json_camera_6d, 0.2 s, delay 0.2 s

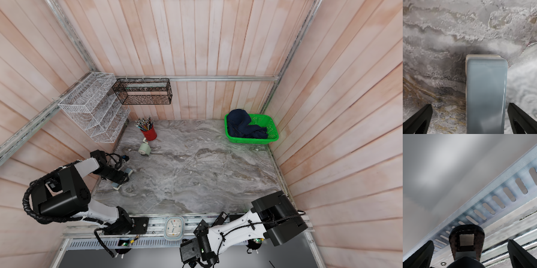R 36 485 607, 6 55 83, -74 -54 41, 86. L -493 265 785, 5 50 86, 92 31 -24, 88. Camera 799, 0 -62 -78
{"right": {"position": [0.036, 0.485, 0.607], "rotation": [-0.671, 0.637, -0.380, -0.739, -0.536, 0.407], "gripper": 0.086}, "left": {"position": [-0.493, 0.265, 0.785], "rotation": [0.390, -0.805, 0.447, 0.919, 0.312, -0.240], "gripper": 0.088}}

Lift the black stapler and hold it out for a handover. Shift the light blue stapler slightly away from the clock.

{"right": {"position": [0.048, 0.481, 0.610], "rotation": [-0.663, 0.667, -0.339, -0.741, -0.520, 0.425], "gripper": 0.085}, "left": {"position": [-0.490, 0.268, 0.782], "rotation": [0.385, -0.799, 0.462, 0.921, 0.301, -0.247], "gripper": 0.088}}
